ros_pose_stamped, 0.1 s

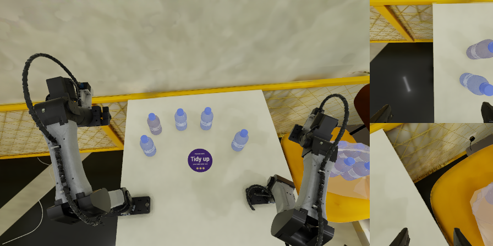R 208 -437 186, 57 -33 -75, -52 -86 -2, 47. L 272 360 315, 46 1 -89, 2 -100 0, 93. Camera -119 46 919, 49 -1 -87, -7 -100 -3
right_pose: {position: {x: 0.2080, y: -0.4366, z: 0.1864}, orientation: {x: 0.901, y: -0.253, z: 0.341, w: 0.087}}
right_gripper: {position: 0.0472}
left_pose: {position: {x: 0.2716, y: 0.3596, z: 0.3148}, orientation: {x: -0.972, y: -0.008, z: -0.236, w: 0.001}}
left_gripper: {position: 0.0932}

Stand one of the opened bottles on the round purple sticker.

right_pose: {position: {x: 0.2314, y: -0.3674, z: 0.1885}, orientation: {x: 0.935, y: -0.115, z: 0.332, w: 0.041}}
right_gripper: {position: 0.0485}
left_pose: {position: {x: 0.2716, y: 0.3595, z: 0.3148}, orientation: {x: -0.972, y: -0.008, z: -0.236, w: 0.001}}
